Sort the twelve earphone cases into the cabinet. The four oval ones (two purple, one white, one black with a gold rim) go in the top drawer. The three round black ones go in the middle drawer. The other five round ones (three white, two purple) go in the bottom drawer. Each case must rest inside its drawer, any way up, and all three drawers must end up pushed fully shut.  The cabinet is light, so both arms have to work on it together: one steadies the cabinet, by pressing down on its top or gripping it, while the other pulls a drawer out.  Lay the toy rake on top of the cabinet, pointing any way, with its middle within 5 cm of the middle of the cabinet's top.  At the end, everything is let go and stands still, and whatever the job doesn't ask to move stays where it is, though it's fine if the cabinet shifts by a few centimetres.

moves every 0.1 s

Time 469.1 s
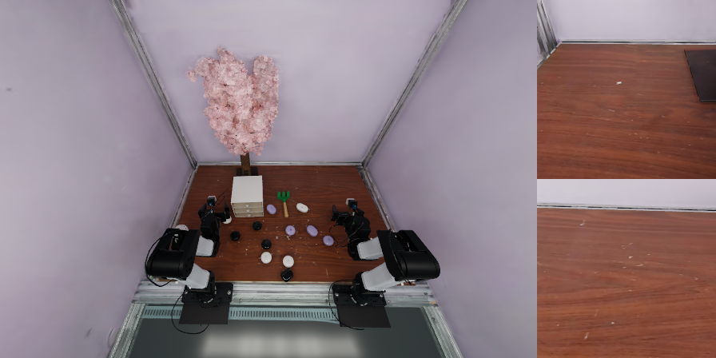C551 R592698360507524597600495494087 L432695364484520597599507515088

R485500502497495499500 L502498495498500499460
R469500504494490498500 L505497491496500499460
R460498505492487498500 L507495488496500498460
R456494507492485497500 L505495487495499497479
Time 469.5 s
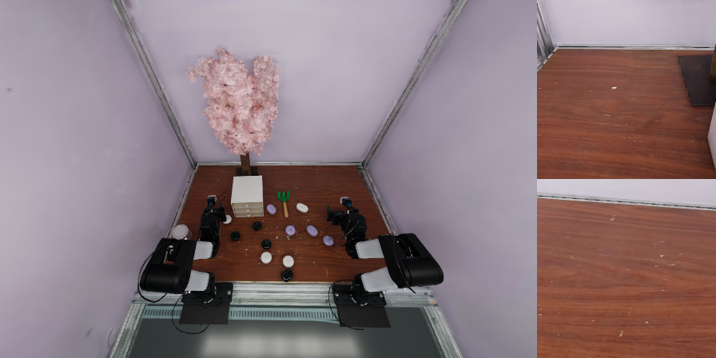C551 R583697362498528596600494504087 L434691362485520597599506514034

R457497506491485497500 L501499487494498496489
R456500504490485496500 L500500487494498495500
R455499504490484496500 L500498489494498494500
R455494504492484496500 L500497490494498494500
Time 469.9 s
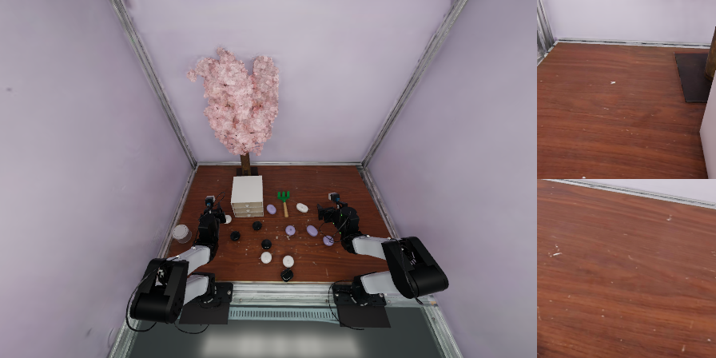C551 R570695364484535592598492520087 L434688359485523596599503514028

R455489506494484497500 L499494492495498493500
R455487505495483497500 L500490493496498494500
R454486505495482497500 L500490494496499494500
R454487505495482497500 L500489494496499494500
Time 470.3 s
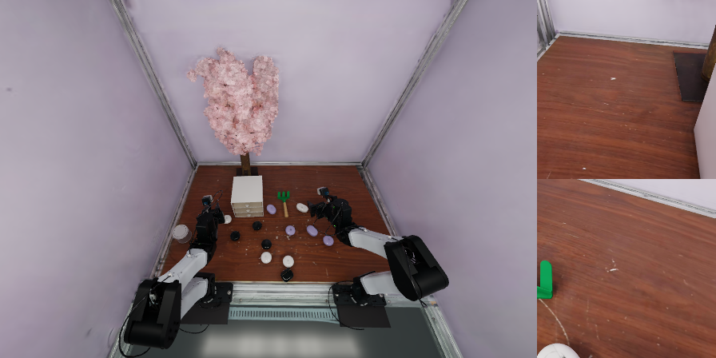C551 R557690367470539587593491536087 L434684356485526595599498516028

R453489505494482497500 L500489494495500494500
R453491504494481496500 L501488494495500494500
R453492504493481496500 L502487493494500494500
R453490504494481497500 L505487493494500495500
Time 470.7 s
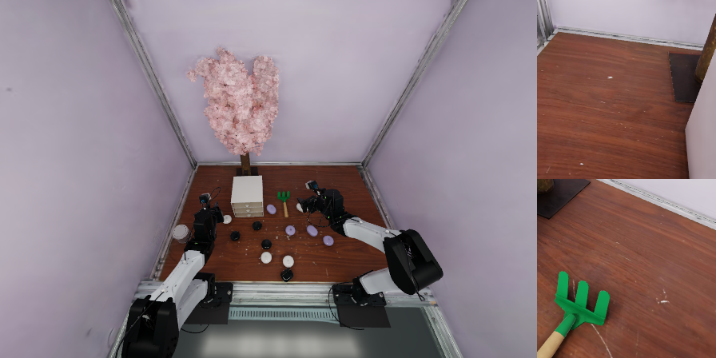C551 R543685371457542580585490552087 L434680355486530594599495516028

R452490503494481497500 L508487493493500495500
R453490502494480497500 L510488494493500496500
R454490502495480497500 L515491494492501497500
R454489502495480498500 L516493494491500498500
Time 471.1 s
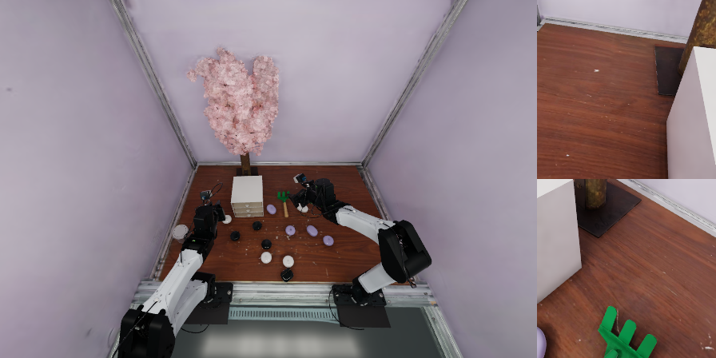C551 R529679374444545570575490566087 L439675353491536593599492513028

R455490501495480498500 L517494494491499499500
R453490501495480498500 L519497496490500500500
R453490501495479498500 L521501497489500501500
R454491500495480498500 L522504497488500501500
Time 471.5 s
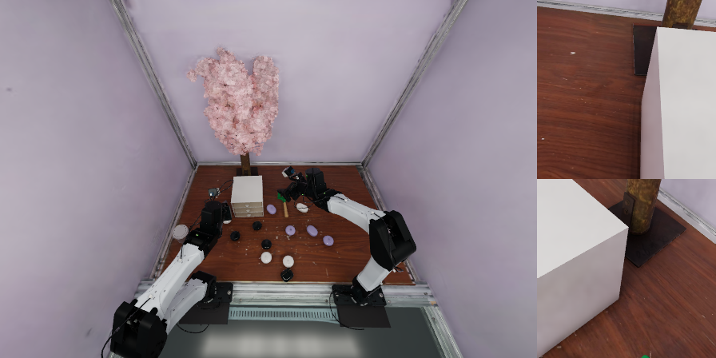C551 R516674378433547558562491578087 L448675353495545589599494508028

R454493499494480499500 L521505497489501502500
R453495498494479499500 L519505498490501503500
R457497497494481499500 L516504498491501503500
R456500497495480499500 L520507497493500503500
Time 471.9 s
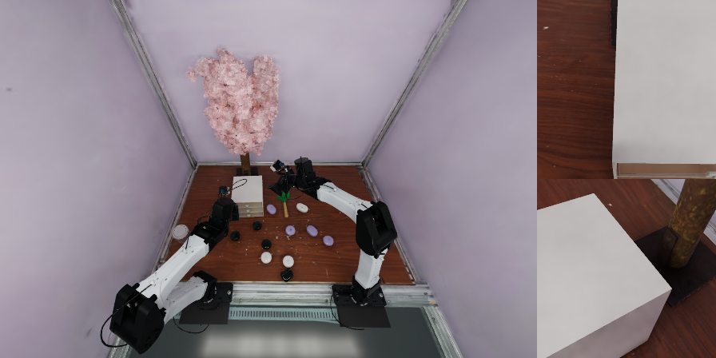C551 R502670382424548545547493588087 L456677352498555584600497504028

R455501496495480500500 L525510496495499502500
R461502496495482500500 L521510496497498502500
R460506495495482501500 L520511501499496501500
R459507494495481501500 L519510506502495500500
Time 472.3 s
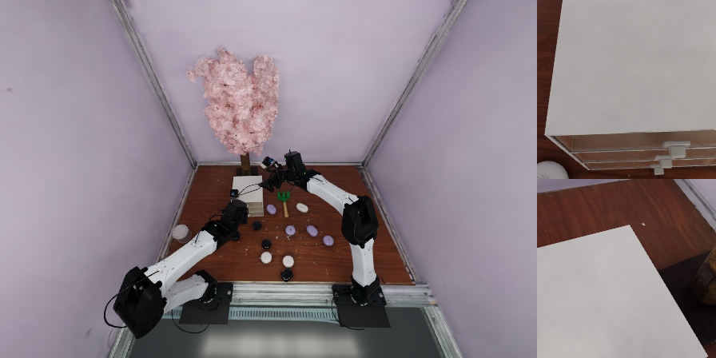C551 R490669385418547532533495594087 L465684350499560580600501500028

R464507495496483502500 L517507508503496499500
R472517492495484501500 L513504511504496498500
R480525490495485500500 L508500512505495497500
R484525492495486501500 L508502512505496498500
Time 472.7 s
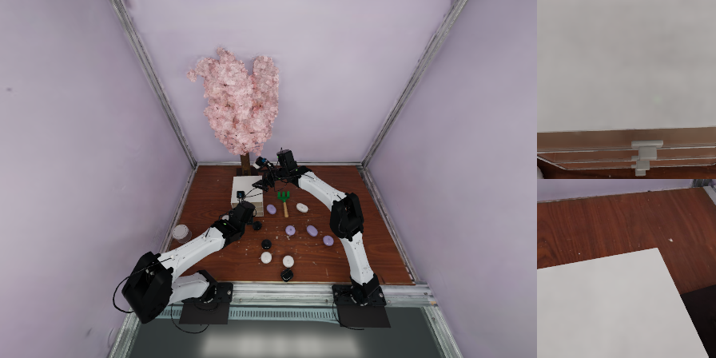C551 R482673386414546520521497598087 L470688352498561579600501501028

R485523493496488501500 L507501510504496498500
R487519492496489501500 L505500509504497498500
R490511493498491501500 L503498507504497499500
R493508493498493501500 L501498508504497499500
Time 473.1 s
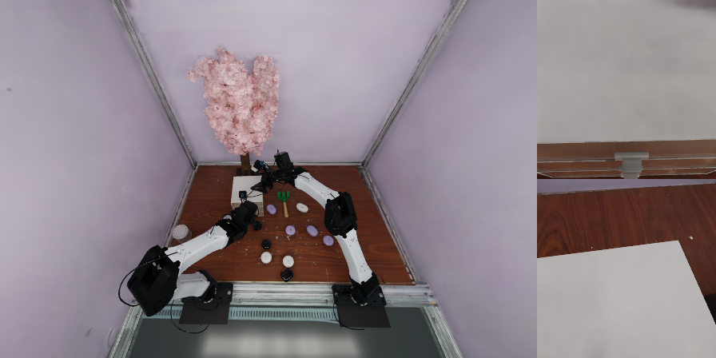C551 R480678386412546513514499599087 L472690353499560580600500501028

R495509493498495501500 L500500509503497499500
R495512493498496501500 L499501510503497500500
R496515494498497500500 L498502510502497500500
R496518494498497500500 L498501510503498500500
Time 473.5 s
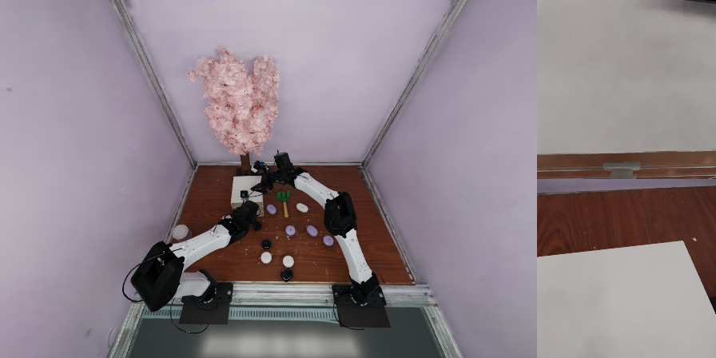C551 R479679386412546512513499599087 L473692355499560580600500502028

R496516494498497500500 L497500509503498500500
R496512495498497500500 L497498508503498500500
R496510495498497500500 L497499505
R496509495498497500500 L496499504
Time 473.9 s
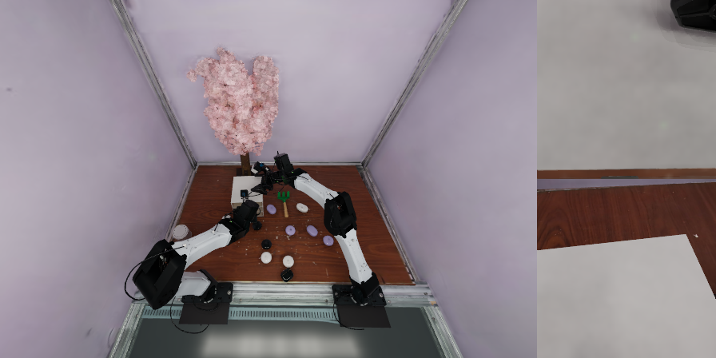C551 R479680385412546512513499599087 L473691356499559581600499502028

R496509495498497500500 L496499503
R496509495498497500500 L496500503
R496509495498497500500 L496500503
R496509495498497500500 L496500503
R496508495498498500500 L496500503
R496506496 L496500503
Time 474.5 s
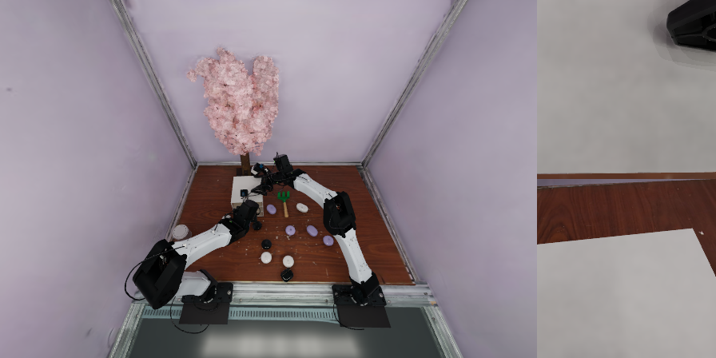C551 R479682385412547510511500599087 L473691357498559581600499503028

R497502496 L496500502
R498501497 L497500501
R499501498 L498500500
R499501498 L498500500
R499502498 L498500500
R499501498 L498500500
R499501498 L498501500
R499501498 L498501500
R499501498 L498501500
R499502498
R499501498
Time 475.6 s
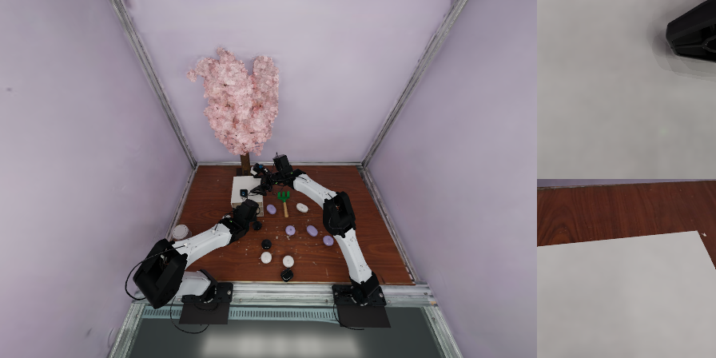C551 R478682385412546510511499599087 L472691357498558581600500503028

R500502498
R500502499
R500502499
hold
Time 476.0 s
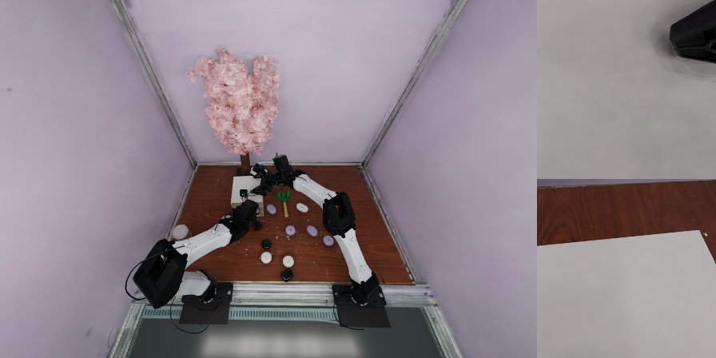C551 R478683384412546510511500599087 L472691357497558581600500503028

hold
R500509499 L500500500500500499472
R500518500 L500500500500500499472
R500517500 L500500500499500500489
